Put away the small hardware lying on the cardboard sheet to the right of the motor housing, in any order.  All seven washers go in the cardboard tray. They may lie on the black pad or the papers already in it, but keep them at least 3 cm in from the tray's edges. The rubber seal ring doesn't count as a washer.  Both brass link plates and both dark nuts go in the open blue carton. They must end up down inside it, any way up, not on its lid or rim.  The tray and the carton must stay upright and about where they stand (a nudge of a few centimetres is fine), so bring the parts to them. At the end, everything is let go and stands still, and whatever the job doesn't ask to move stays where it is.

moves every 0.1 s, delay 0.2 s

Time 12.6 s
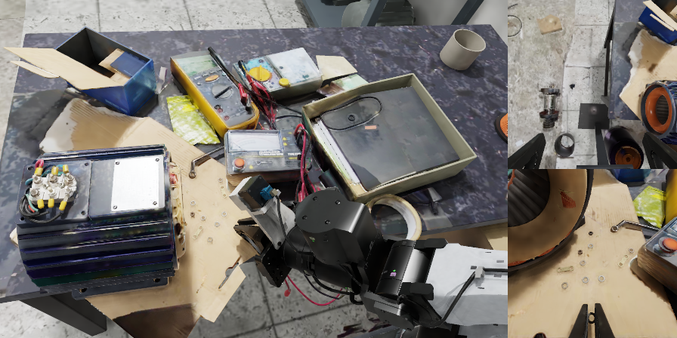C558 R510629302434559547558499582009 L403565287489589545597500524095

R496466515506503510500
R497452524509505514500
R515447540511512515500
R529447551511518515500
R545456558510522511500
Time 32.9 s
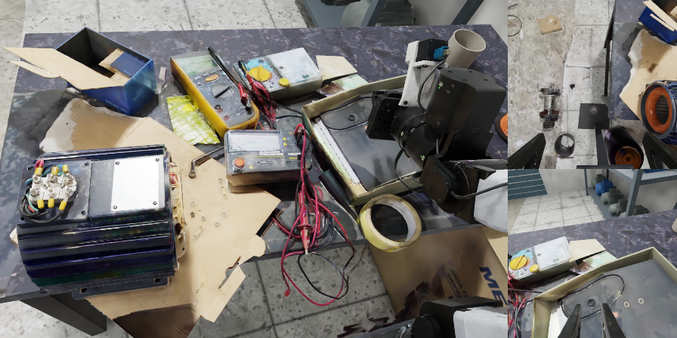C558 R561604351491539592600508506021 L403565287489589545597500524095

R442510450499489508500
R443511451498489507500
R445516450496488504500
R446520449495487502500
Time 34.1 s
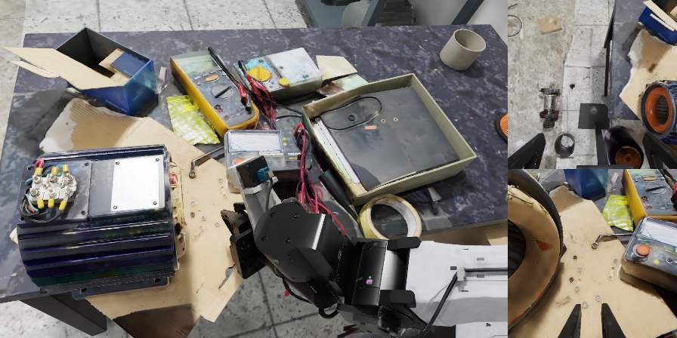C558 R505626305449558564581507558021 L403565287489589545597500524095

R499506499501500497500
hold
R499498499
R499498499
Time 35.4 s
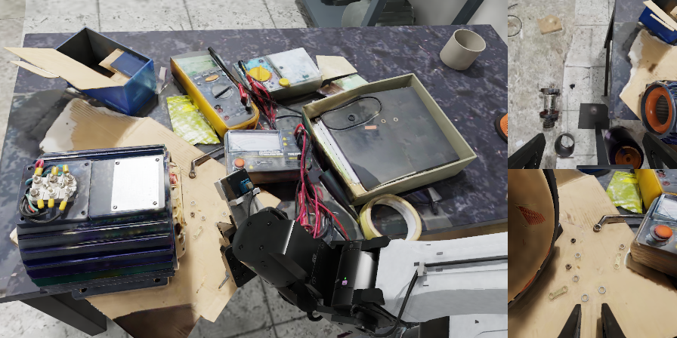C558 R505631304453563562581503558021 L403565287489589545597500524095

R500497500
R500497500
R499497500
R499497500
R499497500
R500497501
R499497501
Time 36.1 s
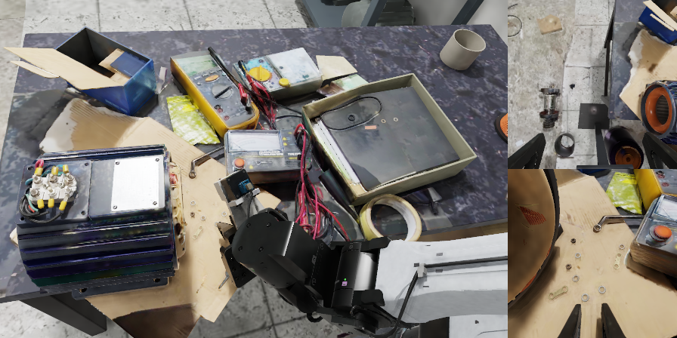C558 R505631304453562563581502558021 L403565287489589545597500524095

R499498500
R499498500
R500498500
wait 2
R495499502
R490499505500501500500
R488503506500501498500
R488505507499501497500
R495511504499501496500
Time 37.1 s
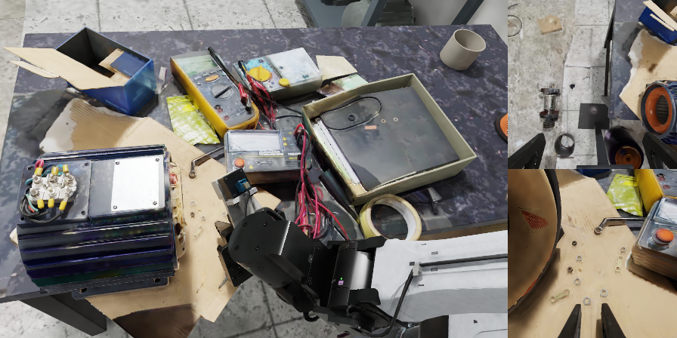C558 R503630305453562563581502558021 L403565287489589545597500524095

R499515503498501495500
R504517500498500494500
R505515499497500494500
R504510498498500496487
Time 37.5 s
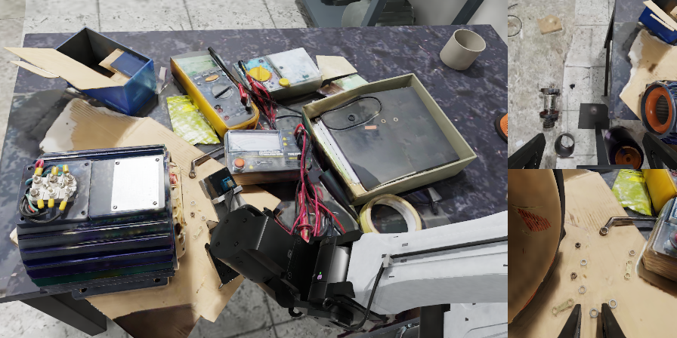C558 R501634306456565562581499558021 L403565287489589545597500524095

R505510498498500496487
R506510498498500496493
R506510498498500496500
R506510498498500496500
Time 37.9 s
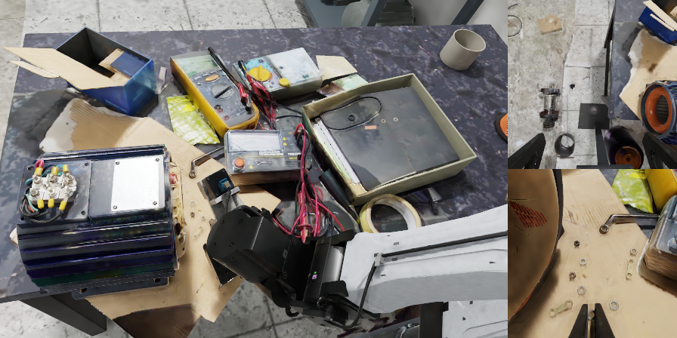C558 R501634306457565563582499558009 L403565287489589545597500524095

R506510498498500496500
R504503499499500498500
R501496500500500501500
R505491498501500503500
R509486496501500505500
R513485494501499505500
R515488492501499504500
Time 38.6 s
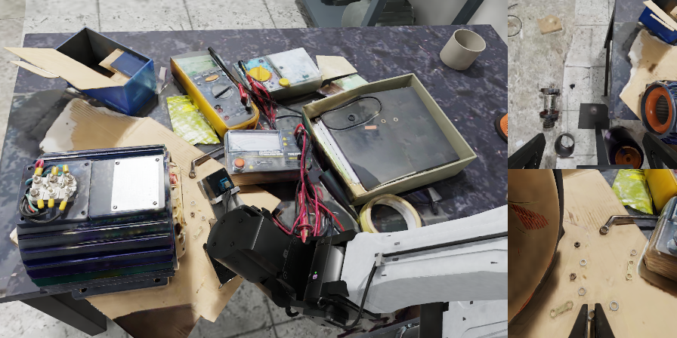C558 R501633306456564563582500558009 L403565287489589545597500524095

R512496493
R509502494
R507505496
R507505496
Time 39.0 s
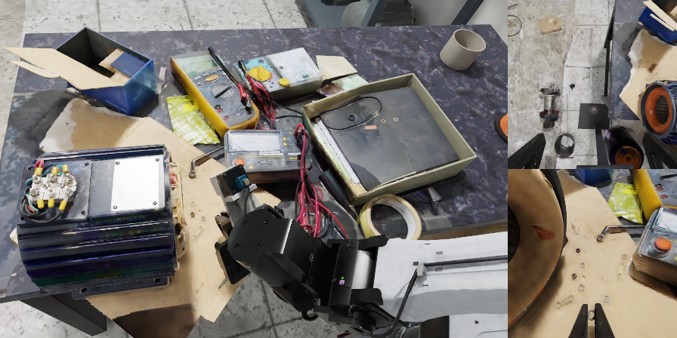C558 R503628305452560564581503558009 L403565287489589545597500524095

R506503497
R504501498
R503501499
R503501499
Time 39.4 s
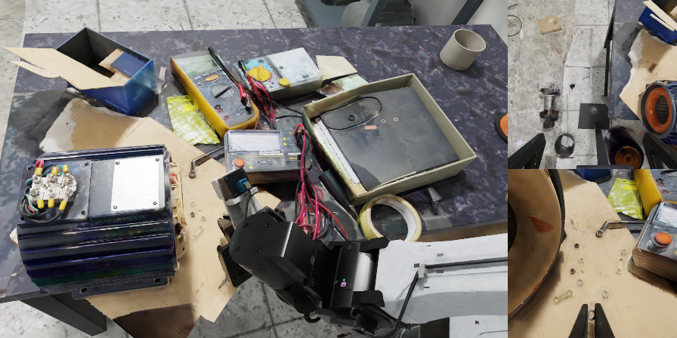C558 R504629305452561563581502558009 L403565287489589545597500524095

R503501499
R503501499
R503501499
R503501499
R503501499
R502500499
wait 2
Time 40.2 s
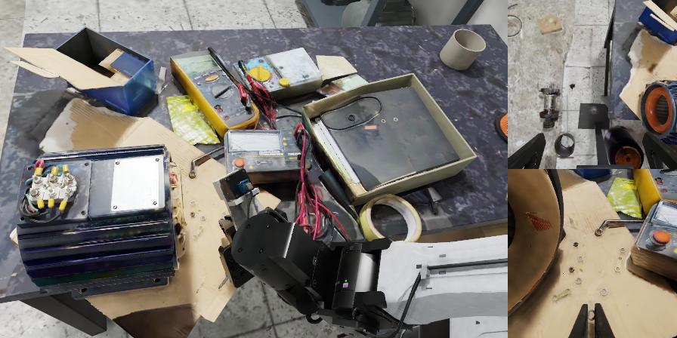C558 R505629304452561563581502558009 L403565287489589545597500524095

hold
R501492501501500504500
R501484502502501507500
R507468510504503512500
R512456519506505517500
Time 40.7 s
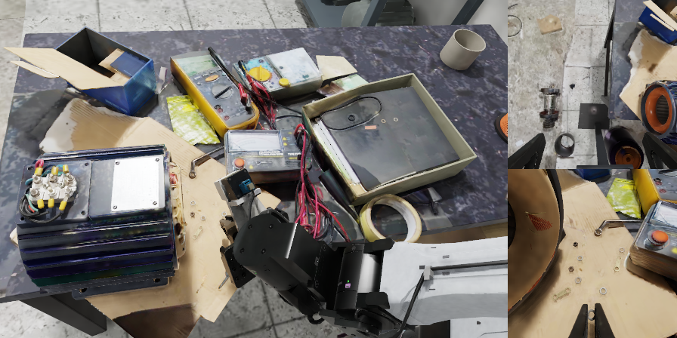C558 R505628304451560564581504558009 L403565287489589545597500524095

R529454535508509516500
R543459547508511513500
R553469552509512507500
R555476550509511503500
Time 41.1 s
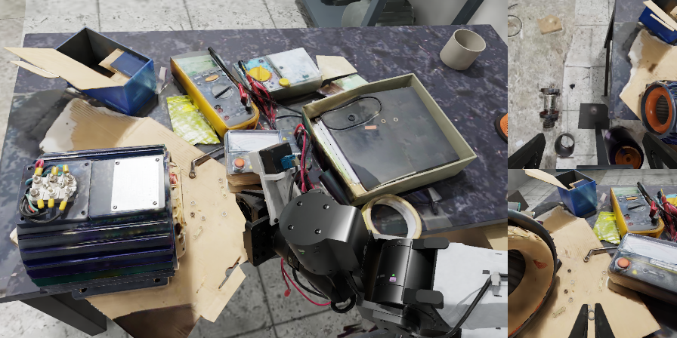C558 R512615312449546572585514551009 L403565287489589545597500524095

R557485545508509497500
R558489542507508495500
R561492541506508492500
R563494539504507491500
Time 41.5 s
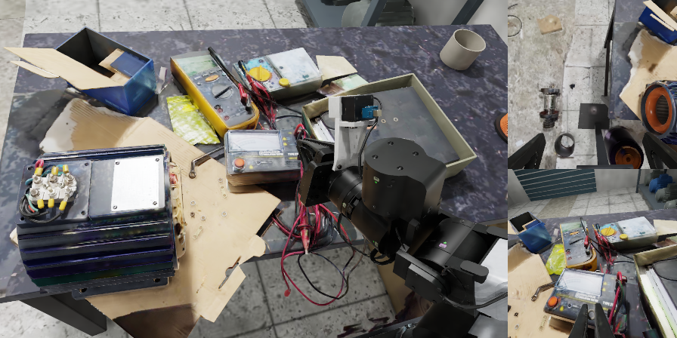C558 R538607332468538587595514529009 L403565287489589545597500524095

R564494540502507491500
R564490543501506492500
R563491548499507494500
R565496550498507495500
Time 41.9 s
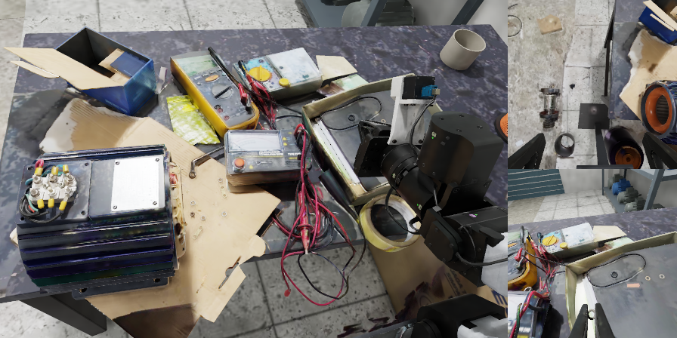C558 R565609343489542590599507509009 L403565287489589545597500524095

R555512545494506497500
R546522541492505499500
R528528532492502501500
R518528527493500501500
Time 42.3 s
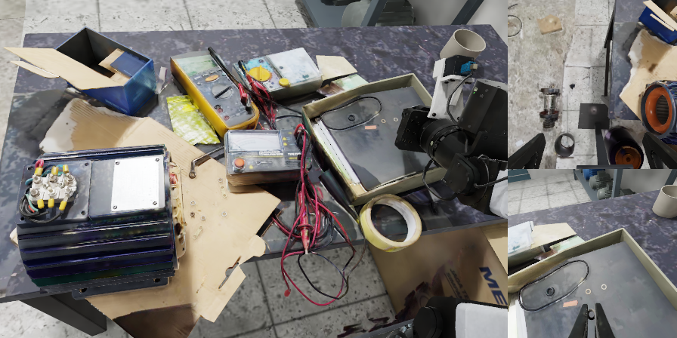C558 R587617356504554584600504493009 L403565287489589545597500524095

R511519521496499501500
R509511518499499501500
R506500515
R504495513503497500500
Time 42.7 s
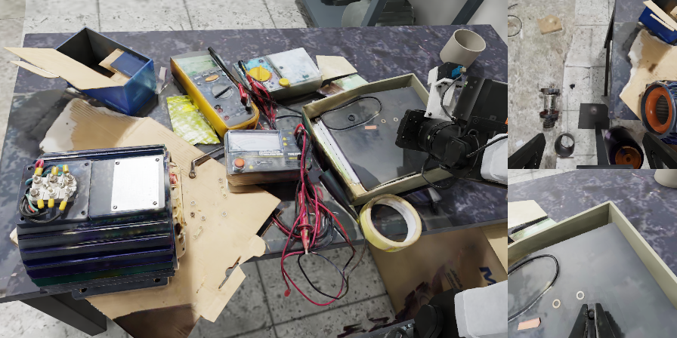C558 R591627359504564577599505490009 L403565287489589545597500524095

R502493512504497499500
R502493512504497499500
R501494511503497500513
R501494511503497500513
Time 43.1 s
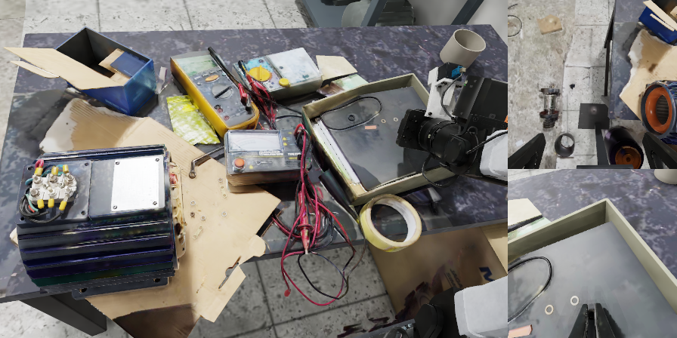C558 R592628360504564577599506490009 L403565287489589545597500524095

R501494511503497500509
R501495510503498500500
R501495509503498500500
R502496509503498500500
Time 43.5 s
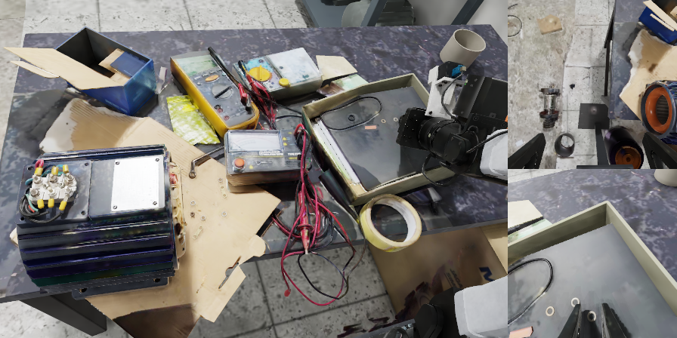C558 R592628361504564577599506490021 L403565287489589545597500524095

R501495509503498500500
R501496509503498500500
R501496509503498500500
R502495509503498500500
R501495509503498500500
R501496509503498500500
R501496509503498500500
R501496509503498500500
R501495509503498500500
R501496509503498500500
R501495509502498499500
R502494508503498499500
R502494508503498499500
R502496507
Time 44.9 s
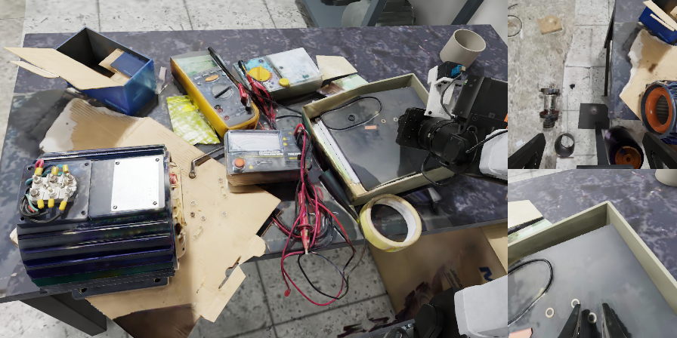C558 R592628361504563577599506490021 L403565287489589545597500524095

R501496507
R501496507
R501496506
R501497506
R501497506
R501497506
R501497506
R498490503503498500500
R496483500505497499500
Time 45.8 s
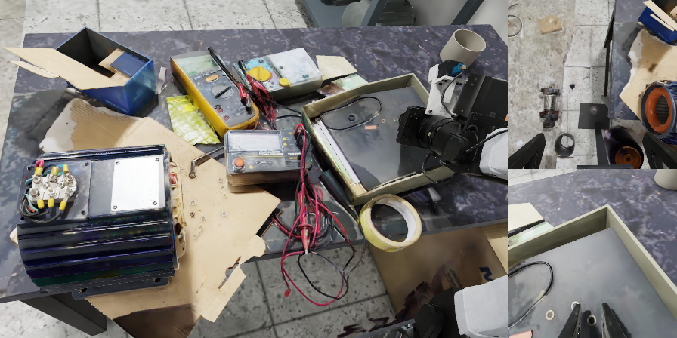C558 R592628362504563578599505491021 L403565287489589545597500524095

R489466493510496498500
R482452486515495497500
R465447474517491497500
R450449468518487497500
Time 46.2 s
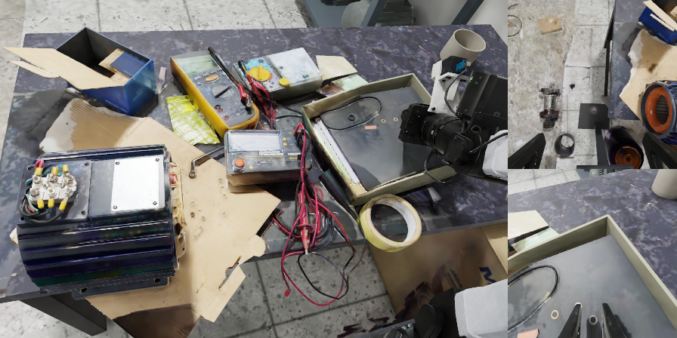C558 R591622361504559581600505492021 L403565287489589545597500524095

R435465462515482498500
R429481460511480500500
R426496459506478501500
R426504459504477501500
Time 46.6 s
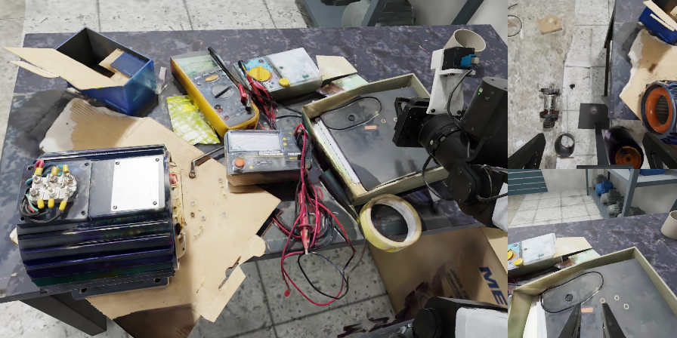C558 R574605351491540591600502509021 L403565287489589545597500524095

R428506459502477501500
R429507459500476501500
R431510459498476500500
R433514457495475499500
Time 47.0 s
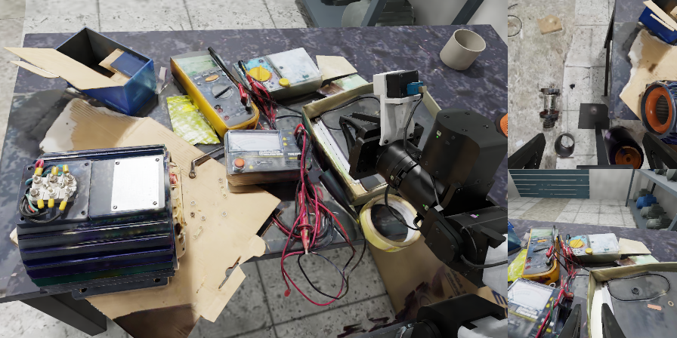C558 R543604336460534585590501543021 L403565287489589545597500524095

R437525453492476496500
R441533452489476493500
R451541456488479490500
R459543462487482487500
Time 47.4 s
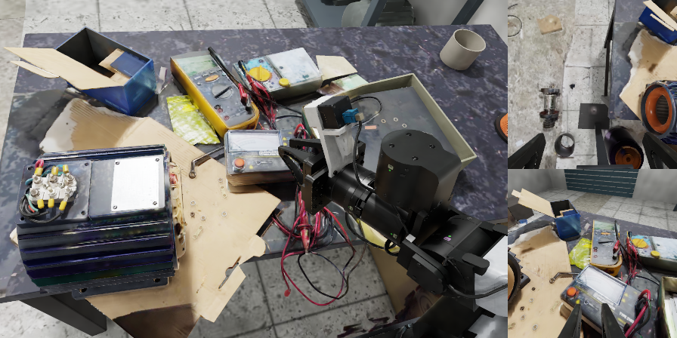C558 R519609320436539566572501569021 L403565287489589545597500524095

R472537475489489488500
R479528486492493490500
R488519495495497493500
R493517498496499495500
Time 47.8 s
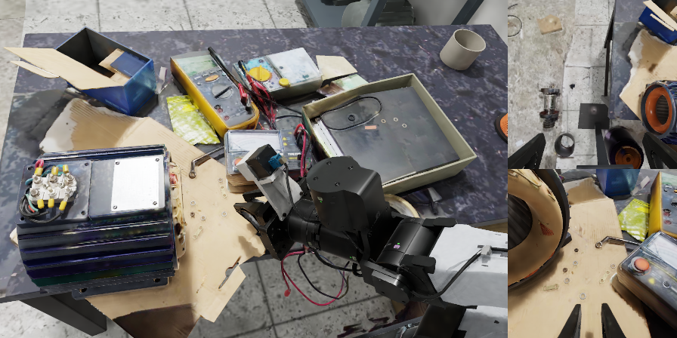C558 R509625309433559546558503581021 L403565287489589545597500524095

R495507500
R495499501
R494493503
R494492503
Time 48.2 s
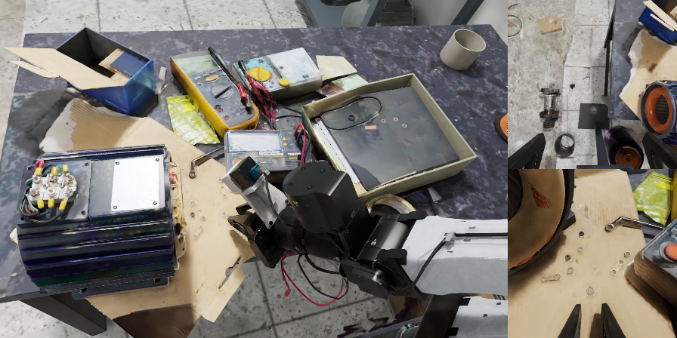C558 R509632308437565542557503582021 L403565287489589545597500524095

R494492504
R494492503
R494492503
R495493503
R495493503
R495493503
R495493503
R495493503
R495494503
R497495502
R498497501
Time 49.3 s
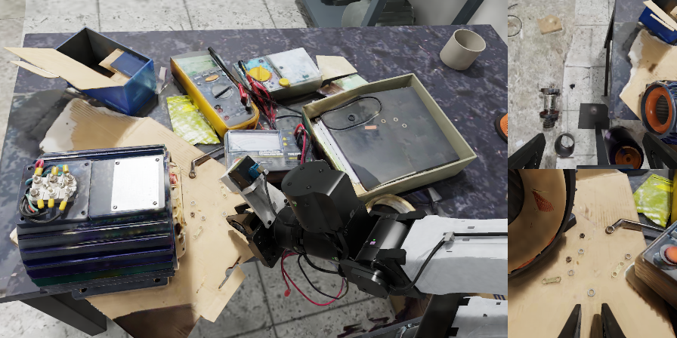C558 R507630308436564542557503582021 L403565287489589545597500524095

R500499501
hold
R495500503499500499500
R491501506
R490505507498500497500
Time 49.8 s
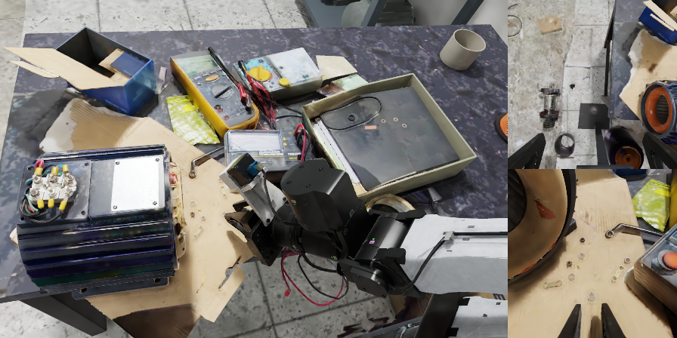C558 R507630308436564543558503582021 L403565287489589545597500524095

R492511505497500496500
R496515502496500495500
R499518500496500494500
R504518496496500494500
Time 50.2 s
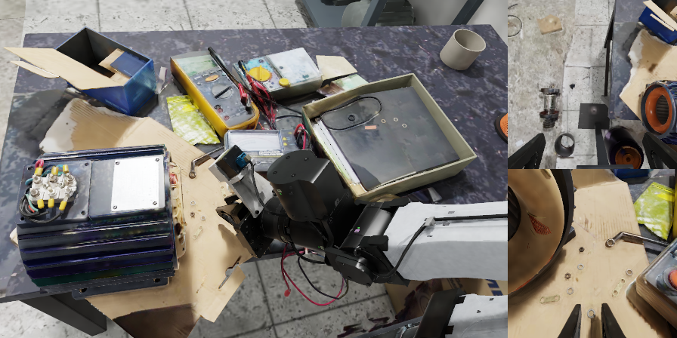C558 R503631311437566542558503582021 L403565287489589545597500524095

R508519494496500494500
R507514495496500495487
R507512495497500496487
R507511495497500496493
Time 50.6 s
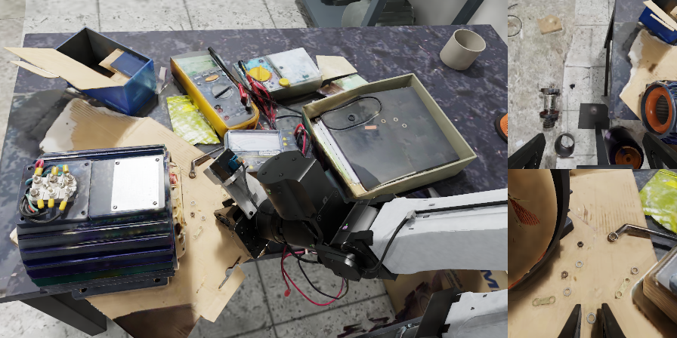C558 R503634311439568541558503581015 L403565287489589545597500524095

R507511495497500496500
R507511495497500496500
R507511495497500496500
R504503496499500498500
R501496498501500501500
R505491495502500503500
R508486493503499504500
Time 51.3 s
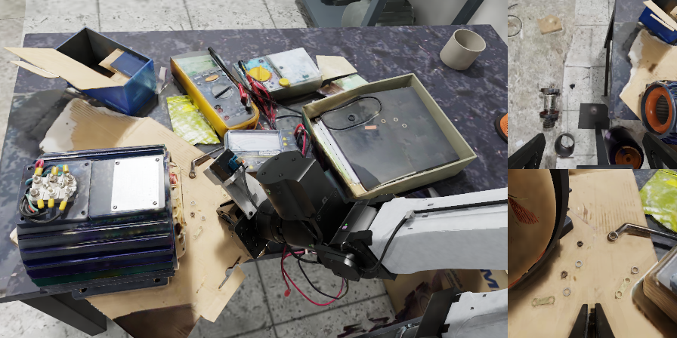C558 R503634311439568541558503581009 L403565287489589545597500524095

R511485491503500505500
R512487491503500505500
R510495492
R507500494
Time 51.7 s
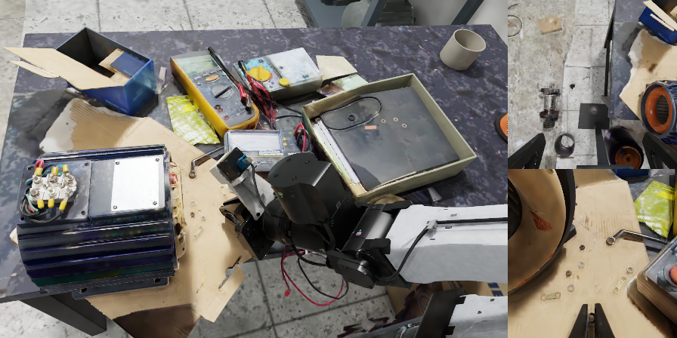C558 R505629310436563543558503582009 L403565287489589545597500524095

R504501497
R503502497
R503502497
R503502497
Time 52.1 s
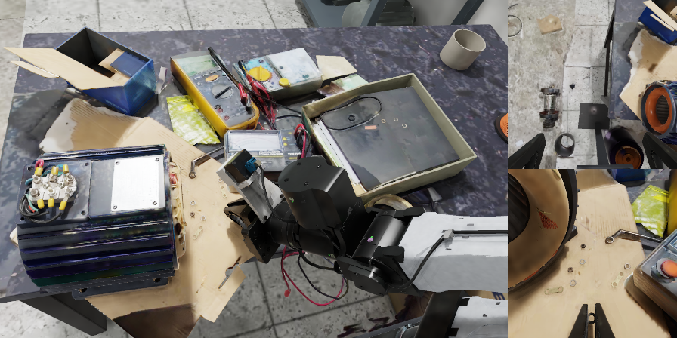C558 R506629309435563543558503581009 L403565287489589545597500524095

R503502497
R503502497
R503501497
R501499499
R500497500
R499498500
R499498500
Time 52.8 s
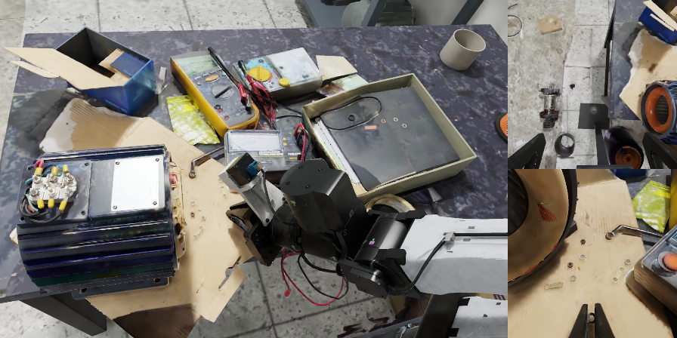C558 R507629308436563543558503581009 L403565287489589545597500524095

R499498500
R500498500
R499498500
R500498500
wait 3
R501490502502500503500
R503482504504501505500
R513466515508506510500
R523455524511511513500
R543455539513519513500
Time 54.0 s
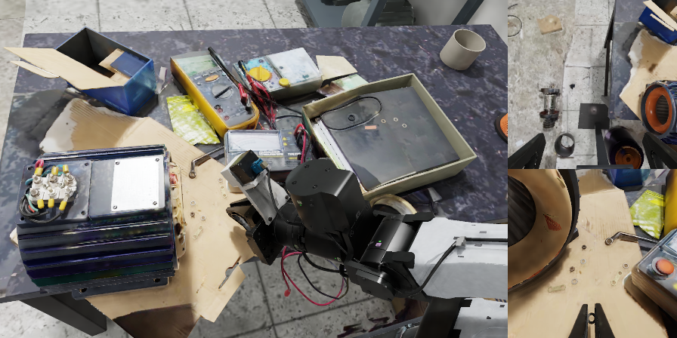C558 R507623309432557547558503581009 L403565287489589545597500524095

R555459547513524511500
R566472551509528507500
R570480550507529504500
R574490547504530501500
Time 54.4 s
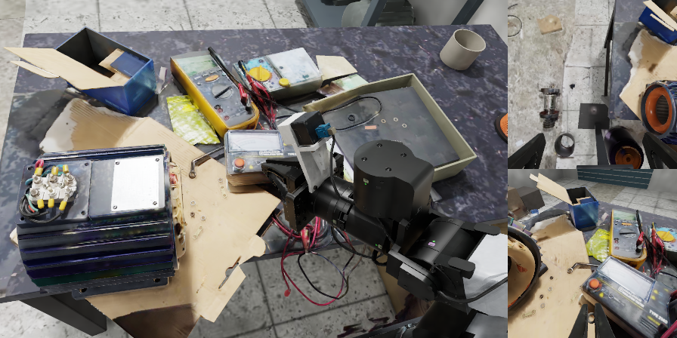C558 R524608324441538571578503563009 L403565287489589545597500524095

R576496544501529499500
R577498543499528498500
R577497545498527497500
R574497548496524497500
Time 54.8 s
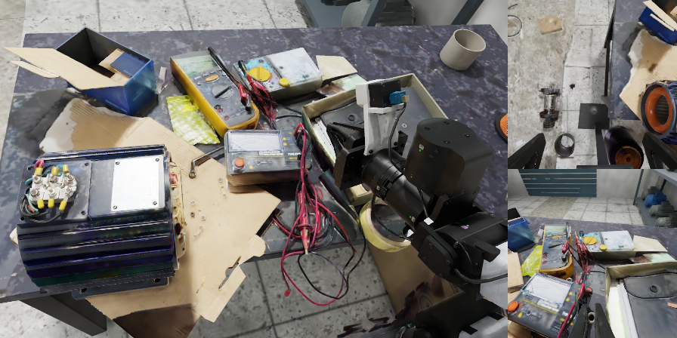C558 R551607338470536588595503531009 L403565287489589545597500524095

R573500550495522497500
R562516545491517498500
R552526540489513499500
R534532532489507500500
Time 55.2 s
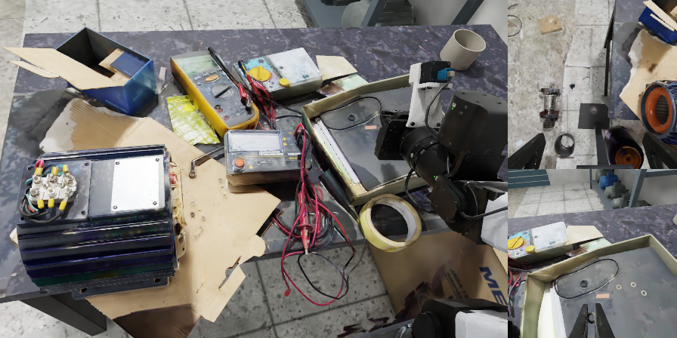C558 R576613352498548588600502501009 L403565287489589545597500524095

R524533526490504500500
R514523519494502500500
R510515517496501500500
R507503514
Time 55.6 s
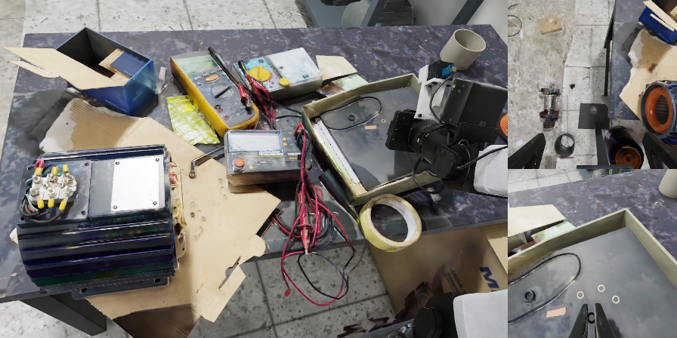C558 R585627358505562578600503492009 L403565287489589545597500524095

R506496512
R505495509
R504496508
R504496508502499499513
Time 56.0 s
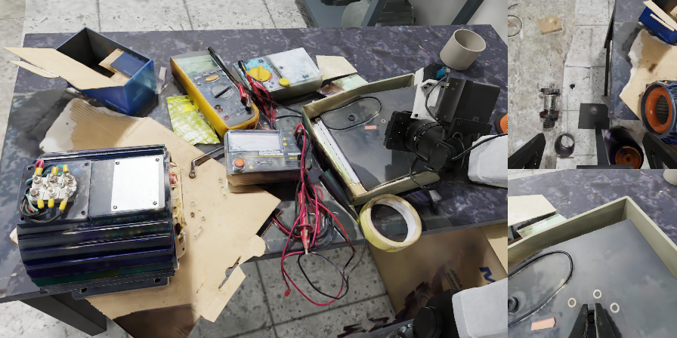C558 R586628359505563577600503491009 L403565287489589545597500524095

R504495508502499499513
R504495508502499499509
R504495508
R503496508
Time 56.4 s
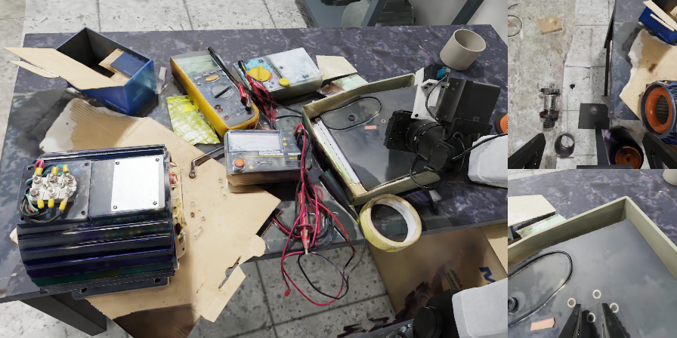C558 R586628359505563577600503491021 L403565287489589545597500524095

R503496508
R503496507
R502497506
R502498506
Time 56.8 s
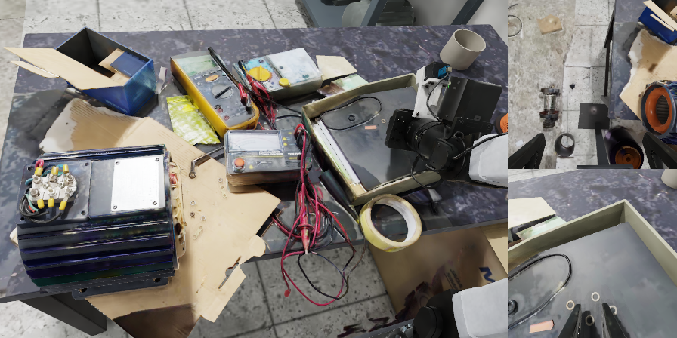C558 R587628360505563578600503491021 L403565287489589545597500524095

R502498506
R502498506
R502498506
R502498506
R501498505
R500498502
hold
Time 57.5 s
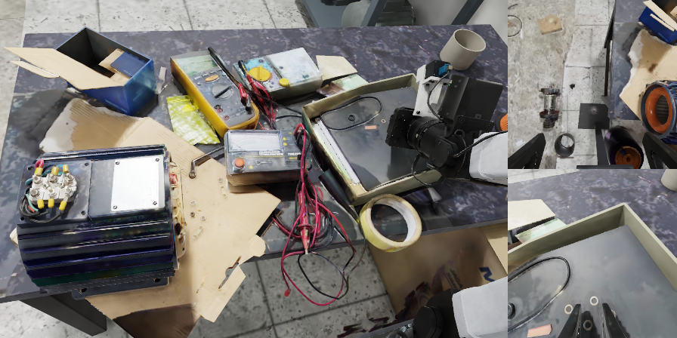C558 R587627361505562578600502492021 L403565287489589545597500524095

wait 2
R497492498502499500500
R495485496504499500500
R491468489510501500500
R488455482514504501500
R473451470517508506500
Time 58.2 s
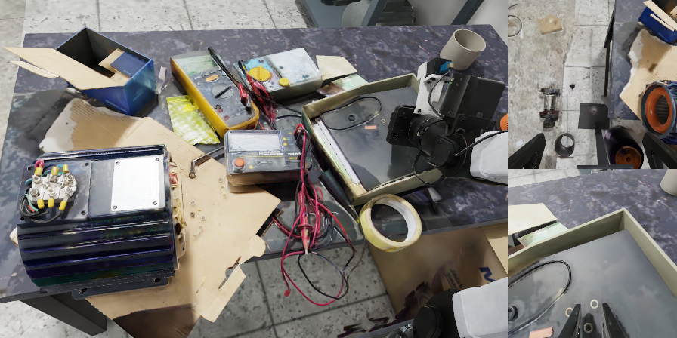C558 R587623361505559581600502492021 L403565287489589545597500524095

R460453464518511511500
R446471458514509517500
R443486456510509520500
R442502456503505521500
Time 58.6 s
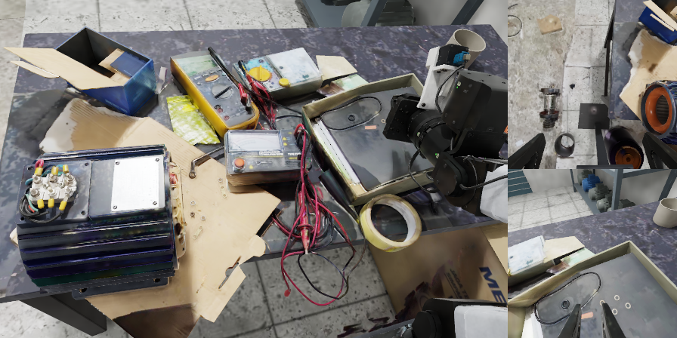C558 R571605353501539592599511494021 L403565287489589545597500524095

R443511456500502520500
R441514455497494514500
R437516453496486508500
R438520452494481501500
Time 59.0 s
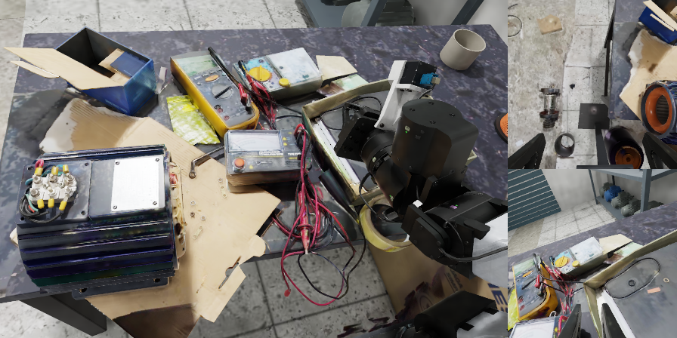C558 R545603339484534593595530505021 L403565287489589545597500524095

R441525452493479497500
R447537451491479491500
R450546451490479486500
R461549464490485483500
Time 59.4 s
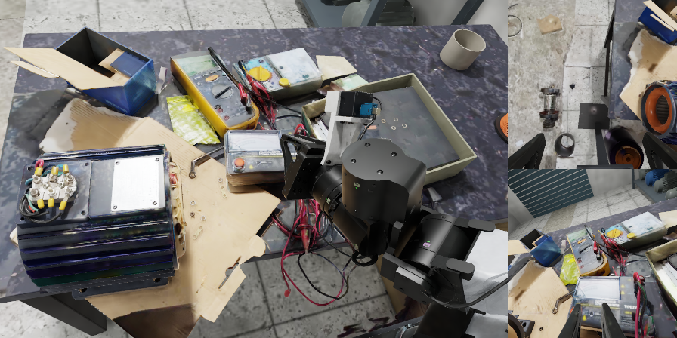C558 R521607324458538583590531531021 L403565287489589545597500524095

R470547478491490483500
R483536497493498486500
R492529506495503489500
R497520508497504492500
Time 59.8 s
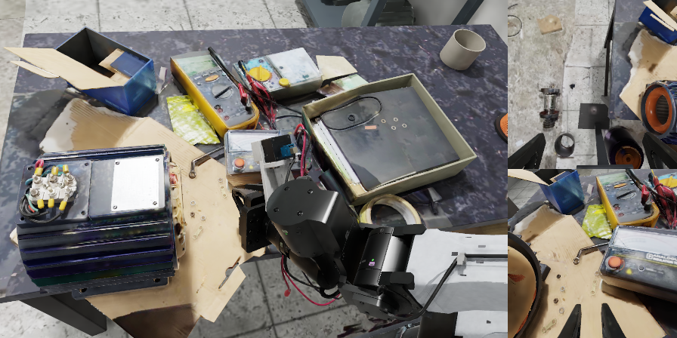C558 R509623314454554570588519543021 L403565287489589545597500524095

R501516508498505494500
R504509506499504496500
R505504504500504498500
R506501503500504499500
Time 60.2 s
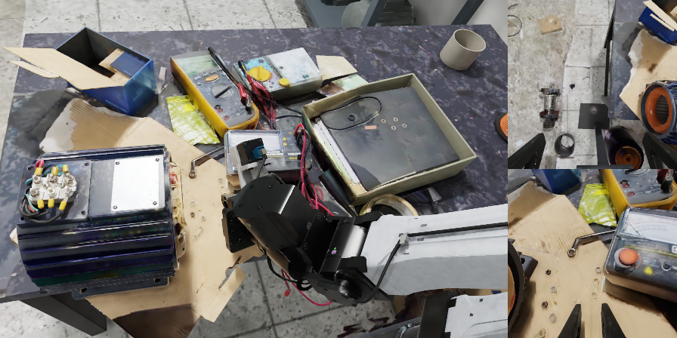C558 R506630316459562567590513543021 L403565287489589545597500524095

R505500503500503499500
R505501503500503499500
R505501502500503499500
R505501501500503499500
R505501501500503499500
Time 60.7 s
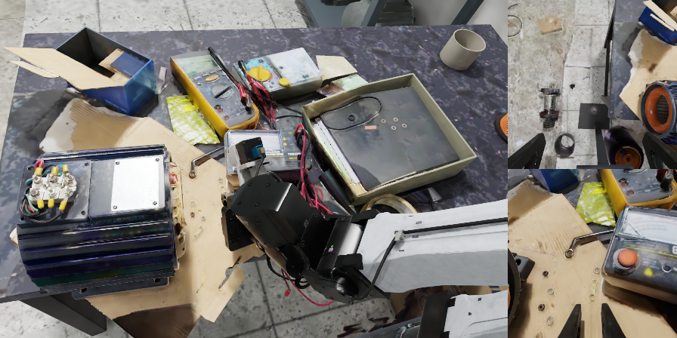C558 R506630316460562568590513542021 L403565287489589545597500524095

R505501501500503499500
R505501501500503499500
R505501501500503499500
R505501501500503499500
R504501501
R503501501
R502500500
